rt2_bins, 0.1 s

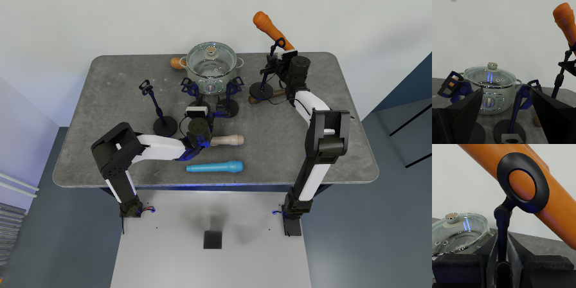R 561 -224 252, 91 39 -14, 38 -92 -9, 10. L 363 12 235, 99 -12 4, -13 -98 18, 63. Camera -175 -23 888, 47 1 -88, 1 -100 -1

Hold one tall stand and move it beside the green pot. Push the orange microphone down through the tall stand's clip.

0 137 129 128 128 128 125 255 125 138 126 131 129 136 69
